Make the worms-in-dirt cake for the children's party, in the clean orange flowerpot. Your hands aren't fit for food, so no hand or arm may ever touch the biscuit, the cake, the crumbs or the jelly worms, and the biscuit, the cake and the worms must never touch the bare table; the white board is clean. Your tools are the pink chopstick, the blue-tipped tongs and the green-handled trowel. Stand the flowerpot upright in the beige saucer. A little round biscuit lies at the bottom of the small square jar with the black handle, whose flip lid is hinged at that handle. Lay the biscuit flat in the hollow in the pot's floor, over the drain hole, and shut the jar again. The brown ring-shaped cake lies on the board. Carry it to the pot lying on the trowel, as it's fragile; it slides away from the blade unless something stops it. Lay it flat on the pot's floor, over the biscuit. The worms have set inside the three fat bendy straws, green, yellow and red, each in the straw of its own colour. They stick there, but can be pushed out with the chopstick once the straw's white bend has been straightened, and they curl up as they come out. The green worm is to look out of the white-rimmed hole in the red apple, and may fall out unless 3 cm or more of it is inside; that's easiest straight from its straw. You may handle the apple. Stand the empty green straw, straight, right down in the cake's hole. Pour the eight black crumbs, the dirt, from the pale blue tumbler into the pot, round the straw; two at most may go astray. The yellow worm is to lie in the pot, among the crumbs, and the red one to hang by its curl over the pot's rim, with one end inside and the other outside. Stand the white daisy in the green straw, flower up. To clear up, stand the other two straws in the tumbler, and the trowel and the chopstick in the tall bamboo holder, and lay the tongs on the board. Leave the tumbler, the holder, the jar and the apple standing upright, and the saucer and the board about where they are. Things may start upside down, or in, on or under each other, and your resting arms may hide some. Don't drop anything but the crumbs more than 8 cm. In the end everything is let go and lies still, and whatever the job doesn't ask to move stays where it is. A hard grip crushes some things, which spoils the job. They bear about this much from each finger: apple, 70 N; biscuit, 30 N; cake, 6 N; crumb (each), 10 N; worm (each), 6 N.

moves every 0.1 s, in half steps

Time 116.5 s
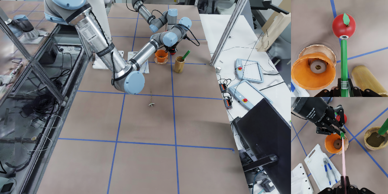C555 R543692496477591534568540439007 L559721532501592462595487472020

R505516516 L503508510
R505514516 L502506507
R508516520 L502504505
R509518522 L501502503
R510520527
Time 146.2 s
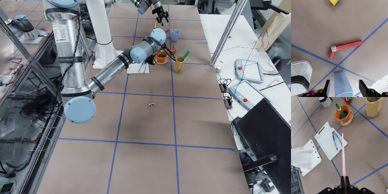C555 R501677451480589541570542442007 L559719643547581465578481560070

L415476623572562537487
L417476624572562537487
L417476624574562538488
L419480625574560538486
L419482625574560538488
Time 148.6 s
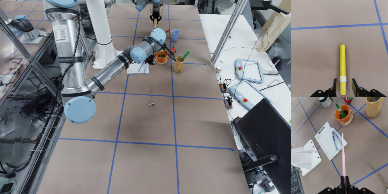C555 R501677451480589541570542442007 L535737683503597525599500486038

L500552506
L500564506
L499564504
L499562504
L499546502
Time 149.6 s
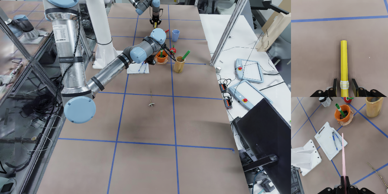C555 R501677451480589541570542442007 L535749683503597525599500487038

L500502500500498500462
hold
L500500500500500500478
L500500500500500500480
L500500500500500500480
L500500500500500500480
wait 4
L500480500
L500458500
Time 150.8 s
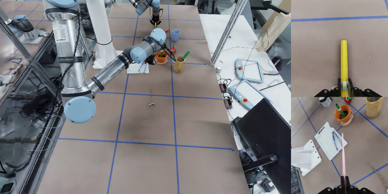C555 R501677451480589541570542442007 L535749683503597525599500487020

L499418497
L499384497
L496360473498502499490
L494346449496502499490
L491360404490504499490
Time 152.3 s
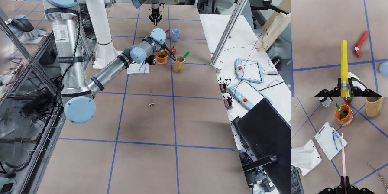C555 R501677451480589541570542442007 L530710624506600506598495482020

L477444283480506497490
L477448283480506497490
L477452283480506497490
L478462281480506497490
L478474281481506500490
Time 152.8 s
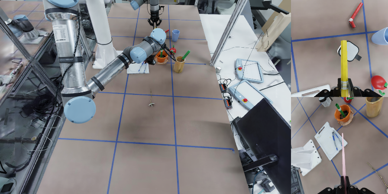C555 R501677451480589541570542442007 L526703591507600496598492480020

L479486279481506500490
L479496279481506500490
L479504279479506499490
L479510279480506497490
L479514279480506497490
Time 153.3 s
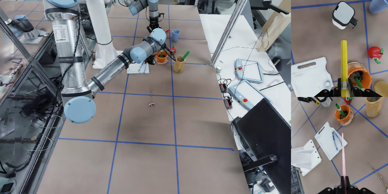C555 R501677451480589541570542442007 L523703558507599485597490478020

L479516279480506497490
R506510513502496501493 L482520282480506497490
R511522523503494499493 L483524285480506497490
R519538543505492498493 L500548316484504499490
R527548558507490498493 L515572346487504500490
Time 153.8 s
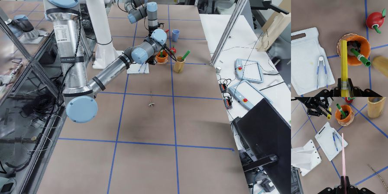C555 R502679454479589541571543444007 L521707526508597475596486476020

R527550562505492498493 L526582393492502499490
R527546564504494499493 L532584431
R519534549 L526564460
R512522532 L518542479
R506512519 L512522489
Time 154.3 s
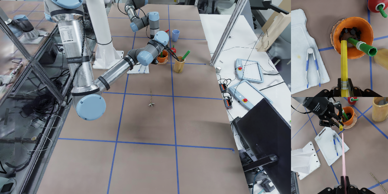C555 R506685461479588543573544447007 L525718515508596473596485476020

R503506510 L506510496
R501504504 L503504499
hold
hold
hold
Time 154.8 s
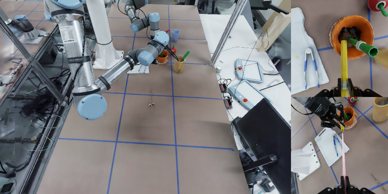C555 R506686462478588543573544447007 L525719515508596472596485476020

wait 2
R503506510
R508512520
R511516529
R512520534
R514520534
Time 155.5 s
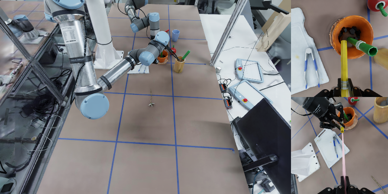C555 R507688465478588543573544447007 L525718515508596472596485476020

R514520534
R514520534
R514520534
R512520534
R512520534
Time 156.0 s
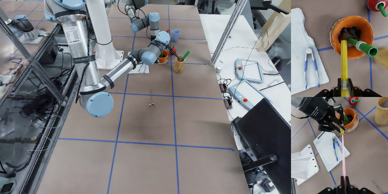C555 R509691470478588543573544447007 L525719515508596472596485476020

R508516526
R507510517
R503506510
R502504505
hold
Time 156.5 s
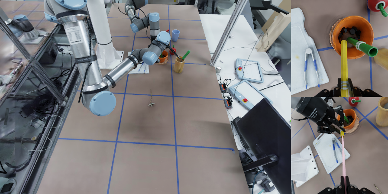C555 R510692473478588543573544447007 L525719515508596472596485476020

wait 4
R502504507 L501502498499502502490
R504510514 L501504496
R507514522 L501502496
R508518526 L503500497
R509520529 L505498498
R510520531 L504498499
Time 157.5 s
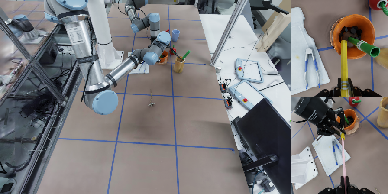C555 R511695476478588543573544447007 L525719515507596472596486475020

R510520531 L504498499
R510520531 L503498499
R510520531
R512520532
R512520532
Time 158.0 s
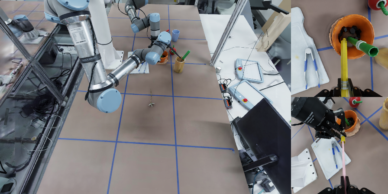C555 R513698481478588543573544447007 L526719514507596472596486475020

R512520534
R512520534
R510520533
R510520531
R510520531
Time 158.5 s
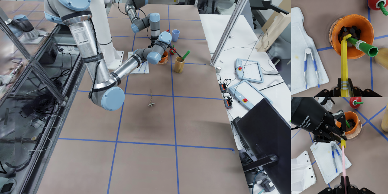C555 R514701485478588543573544447007 L526719514507596472596486475020

R512520532
R512518532
R512518532
R512518532
R510520533
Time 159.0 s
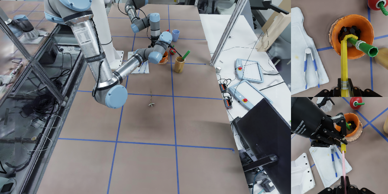C555 R516703490478588543573544447007 L526719514507596472596486475020

R510520533
R508516526 L498496495
R505510516 L495492490
R503506510 L493490483
R502502505 L493486478
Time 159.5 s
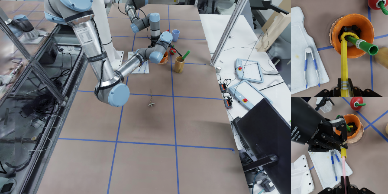C555 R517706494478588543573544447007 L525719514507596472596486475020

L493486477
L493486477
L495490484
L498494489
L498498493
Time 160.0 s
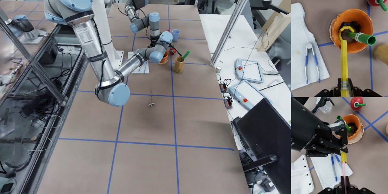C555 R517706494478588543573544447007 L524717511507596472596486475020

hold
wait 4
R492490480
R485478463
R476460435
R471446412
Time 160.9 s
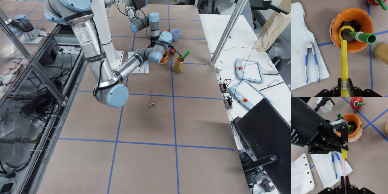C555 R516704491478588543573544447007 L524717510507596472596486475020

R466436395
R461430385
R459426380
R457424378
R457424378
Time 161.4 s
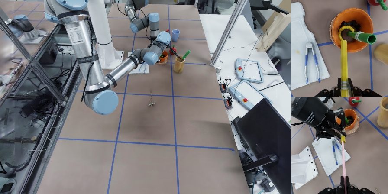C555 R510694474478588543573544447007 L524717510507596472596486475020

R457426379
R460432389
R464438401
R473456430 L494478498
R484470454 L487456495
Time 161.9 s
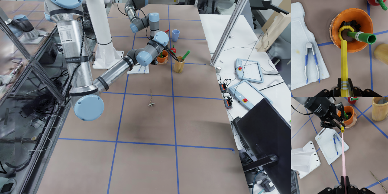C555 R505684459478588543573544447007 L524716510507596472596486475020

R490484473 L477418494498500499490
R496492486 L469386492
R498496493 L487370525490490499490
R499498496 L510362563484482499490
L543380610475472498490
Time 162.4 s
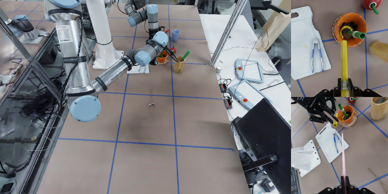C555 R504683456478588543573544447007 L522701512508595469596485479020

L570402649469464498490
L591420673465458498490
L603434687463456498490
L611448695461454497490
L617460696461454497490
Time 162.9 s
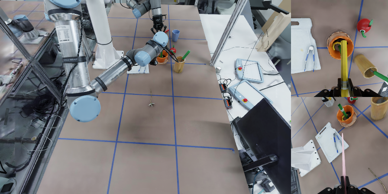C555 R504683456478588543573544447007 L535689537517588455598482502020

L623474697461452497490
L629486697460452499490
L632496693458452498490
L637506693458452498490
L639514694458452498490
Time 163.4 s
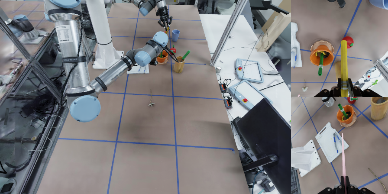C555 R504683456478588543573544447007 L554687565531577444594484530020

L639516694461452497490
L641518694461452497490
L641518694461452497490
L636518688461454497490
L630516682463456498490
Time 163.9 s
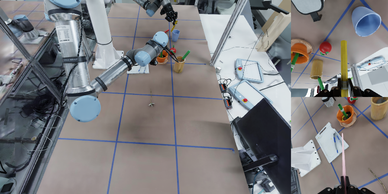C555 R504683456478588543573544447007 L575690593546564439583492555020

L612514659466462499490
L598512639471466498490
L567508599479476499490
L543506566487484500490
L525504538494492500490
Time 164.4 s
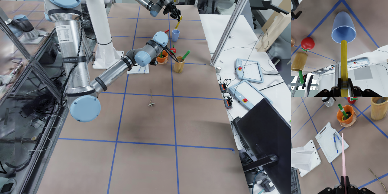C555 R504683456478588543573544447007 L588692611556555438574500567020

L514502522
L507500511
L504500506
L503500503
hold
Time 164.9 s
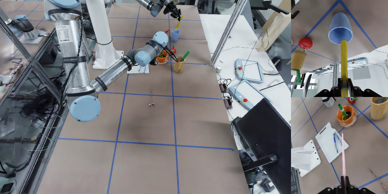C555 R504683456478588543573544447007 L589692613557555439573501568020

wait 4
L499520497
L499540497
L498574495
L496602492
L496622492502498501490
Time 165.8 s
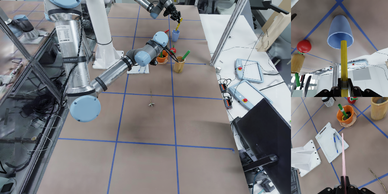C555 R504683456478588543573544447007 L589699613557555439573501568020

L496634492
L496626494
L496614494
L497594497
L497578497
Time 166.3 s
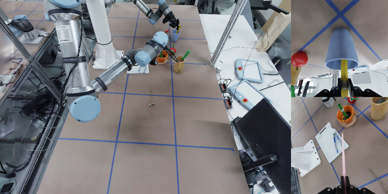C555 R504683456478588543573544447007 L589716612557556440573500569020

L496554499
L496534499
L498520499
L498510499
L498506499
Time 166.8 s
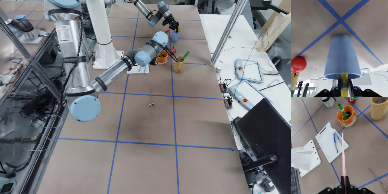C555 R504683456478588543573544447007 L589722612557556440572500569020

L498504499
hold
hold
hold
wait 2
L500498500499500502526
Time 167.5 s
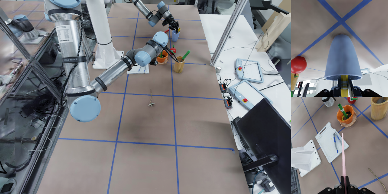C555 R504683456478588543573544447007 L589722612557556440573500569020

L500498500499500502526
L500498500499500502526
L502498501500500500526
L502498501500500500517
hold
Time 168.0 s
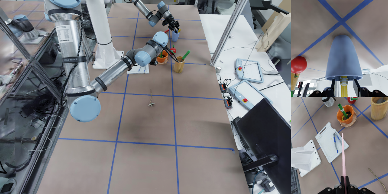C555 R504683456478588543573544447007 L589722612557556439573501569045

hold
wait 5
L490486511
L480472523
L459450545504502499500
L442432565508506501500
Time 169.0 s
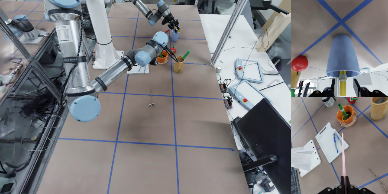C555 R504683456478588543573544447007 L587719614557556439573500568045

L433436572525520500500
L430446573544536500500
L434466568559548499500
L441482562570556499500
L444492557574560500500
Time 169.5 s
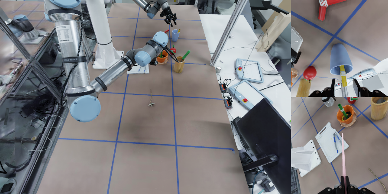C555 R504683456478588543573544447007 L577712624546569445584486552045

L448498554577564499500
L450500555578564501500
L450502553578566501500
L450502553578564501500
L450502555578566501500
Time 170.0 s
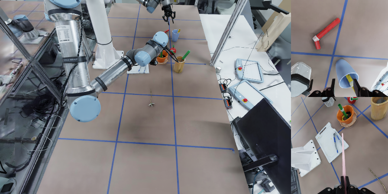C555 R504683456478588543573544447007 L570712631531588465595471513045

L451500555578564499495
L451500555580566500495
L451502555580566500494
L450502555580566500490
L452506553580566500500
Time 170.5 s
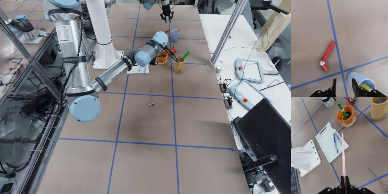C555 R504683456478588543573544447007 L564712639525597494592474469040

L452508553580566500500
L457540553578564501500
L460568554576562501500
L472604545559548501500
L481632536544536500500
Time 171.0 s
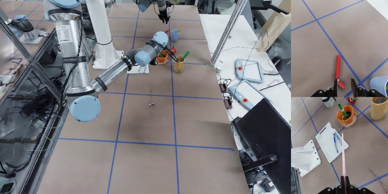C555 R504683456478588543573544447007 L558719647528593523576493436035

L491632526527522501500
L498624518516512501500
L499590510508506501500
L500558506
L499534504
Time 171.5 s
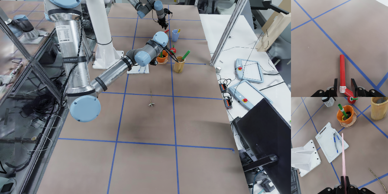C555 R504683456478588543573544447007 L557735649530591529571499430035

L499518502
L499510502
L499506502
hold
hold
